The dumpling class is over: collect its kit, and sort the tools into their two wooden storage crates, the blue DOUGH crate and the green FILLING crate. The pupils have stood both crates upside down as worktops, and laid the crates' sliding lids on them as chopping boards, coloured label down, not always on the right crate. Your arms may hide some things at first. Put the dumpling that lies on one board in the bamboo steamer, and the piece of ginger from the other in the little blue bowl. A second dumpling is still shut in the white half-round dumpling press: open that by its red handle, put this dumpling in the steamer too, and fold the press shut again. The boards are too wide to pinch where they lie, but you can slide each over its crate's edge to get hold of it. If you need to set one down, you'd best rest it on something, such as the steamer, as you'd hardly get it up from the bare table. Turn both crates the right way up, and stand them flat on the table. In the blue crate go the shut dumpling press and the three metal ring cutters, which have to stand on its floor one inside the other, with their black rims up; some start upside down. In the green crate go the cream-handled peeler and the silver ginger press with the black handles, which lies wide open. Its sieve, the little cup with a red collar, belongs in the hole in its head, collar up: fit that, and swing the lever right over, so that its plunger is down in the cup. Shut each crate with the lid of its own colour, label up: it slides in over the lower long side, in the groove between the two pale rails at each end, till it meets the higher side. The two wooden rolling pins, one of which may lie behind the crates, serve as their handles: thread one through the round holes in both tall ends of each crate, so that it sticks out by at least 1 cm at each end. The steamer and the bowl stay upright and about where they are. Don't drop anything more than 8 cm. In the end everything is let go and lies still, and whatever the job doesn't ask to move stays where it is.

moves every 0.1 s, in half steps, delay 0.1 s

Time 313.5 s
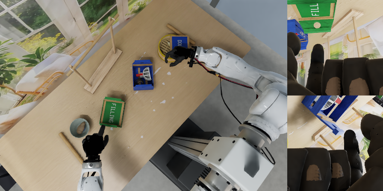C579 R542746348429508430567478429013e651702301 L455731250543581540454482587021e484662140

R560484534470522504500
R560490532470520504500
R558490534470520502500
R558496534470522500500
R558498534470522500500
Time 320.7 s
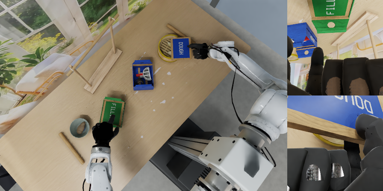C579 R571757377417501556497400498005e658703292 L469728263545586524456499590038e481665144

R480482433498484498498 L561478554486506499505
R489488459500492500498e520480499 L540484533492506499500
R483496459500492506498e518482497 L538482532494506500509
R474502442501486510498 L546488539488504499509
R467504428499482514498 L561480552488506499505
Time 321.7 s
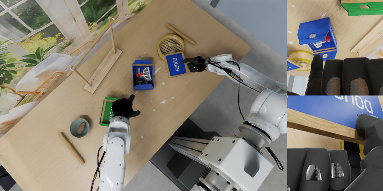C579 R560757351408490538510401498005e663700285 L493722283547588499463521591057e473674166

R480516473500498504498 L526488532492502499509
R472526472 L536492540486502499509
R466534462498502504498 L553484553486504499500
R479520477 L528492530490502499500
R481528485498506498498 L528492530490502499509
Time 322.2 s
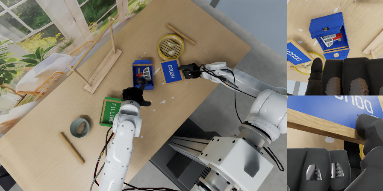C579 R554762344408488538512401498005e660704283 L502719292548587490466529589066e472677184

R475538490500510496498 L538492538484502499509
R467546484498510498498 L553484551484506499500
R481528491498506498498 L526492532492502499500
R492508494 L526492532492500499509
L534494536486502499509
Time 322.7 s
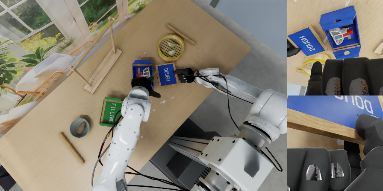C579 R550770342411491544509400498005e656708280 L511718301548585479467539586078e473676200

R496498498 L542488541486504499500
R496498498 L526492532490500499500
R496498498 L522494527492500499506
L519498521492502499506
L515498517494500500500
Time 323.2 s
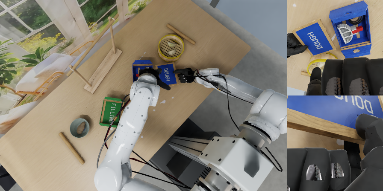C579 R550770342411491544509400498005e655708280 L520715309548583470471547583087e476674213

L509498513494500502500
L509498511
L509498511496500500500
L507498510
L507498510496500500500
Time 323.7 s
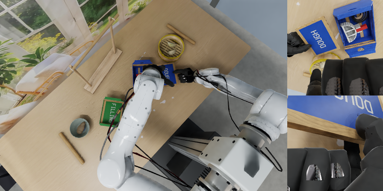C579 R550770342411491544509400498005e655709280 L523714312548582467471550582088e479673219

L505500508
L502500504
hold
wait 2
R494502502498498504498
R488506501496494506498
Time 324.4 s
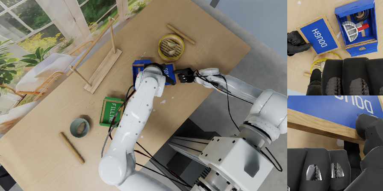C579 R549769342410490543511401499005e655709281 L524714313548581466471551581088e480672221

R484508503
R482506503
R476502500
R476502500
R486502501503500490498
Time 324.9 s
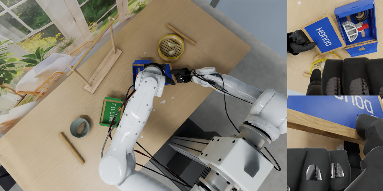C579 R543770342410491542510401500005e651711283 L524714313548581466471551581088e480672221

R496504500503500482498
R498498506503500490498
R497498512
R501500516
R503502520
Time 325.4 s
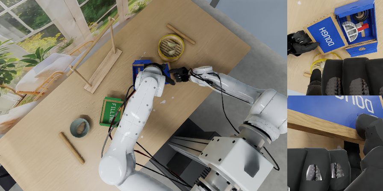C579 R542770343409495542505400499005e649712283 L524714313548581466471551581088e480672221

R501502512500504500498
R498502504500506500498
R496500498500508500498
R494500496500508500498
R494500496500508500498
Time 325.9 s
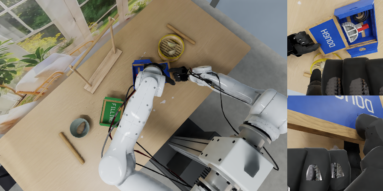C579 R542770344411496546504400499005e648713282 L524714313548581466471551581088e480672221

R496500494500508500498
R494500494502508500498
R494500494502508500498
R488500495
R484500499500502502498
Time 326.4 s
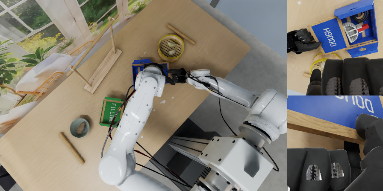C579 R540770343414495551504400498005e645715279 L524714313548581466471551581088e480672221

R480500501
R480502501
R476502500500500502498
R472502500
R470502500
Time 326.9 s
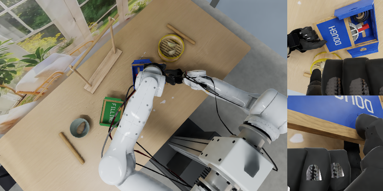C579 R534770342415494552506400498005e641717280 L524714313548581466471551581088e480672221

R468500498
R470500500
R474500500
R480502501
R488502501
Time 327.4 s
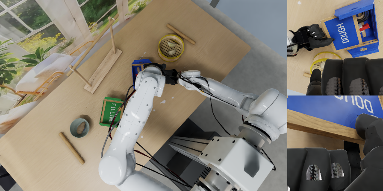C579 R527770342415494552506400499005e635719280 L524714313548581466471551581088e480672221

R490502501
R488500501
R486500499
R486500501
R488502501
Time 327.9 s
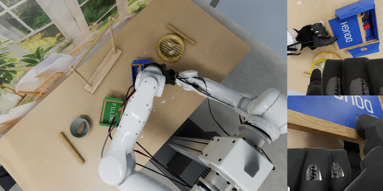C579 R523770341415494552506400499005e633720281 L524714313548581466471551581088e480672221

R494502502
hold
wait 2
R502500502500500502525
R502500502500500502525
R504502502500500500514
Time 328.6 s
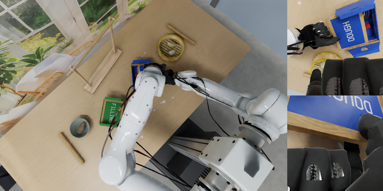C579 R522770342415493552507400498022e632720281 L524714313548581466471551581088e480672221

R504502500
hold
hold
hold
R524500502
R546500505
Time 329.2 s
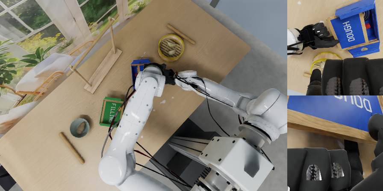C579 R524770342414493551507400499024e633720281 L524714313548581466471551581088e480672221

R548498505
R534492500
R516478493
R507468490
R495468490
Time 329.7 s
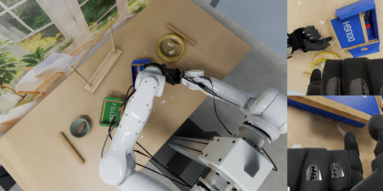C579 R532767341415494552507400499024e639718280 L524714313548581466471551581088e480672221

R489476491
R474488492
R462494494
R462498496
R468500496
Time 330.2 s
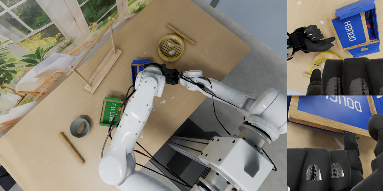C579 R526764340415493552507400498024e637719279 L524714313548581466471551581088e480672221

R472500496
R482500497
R486500497
R486502497
R482500497
